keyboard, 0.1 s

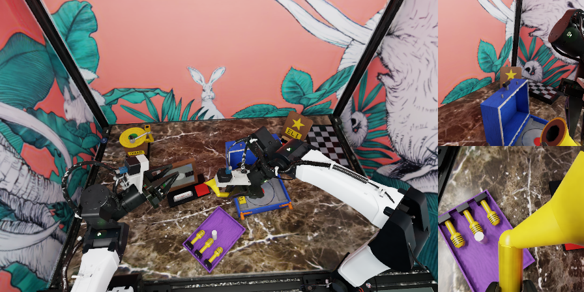R 27 620 321, -67 74 -12, -24 -6 97, 14. L -134 522 337, 78 -6 62, 62 -8 -78, 35. Camera 827, -1 78 63, 100 1 0

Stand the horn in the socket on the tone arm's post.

R> r12 w4 q2 j3 x14 L> d5 r1 s3 i3 e3 j1
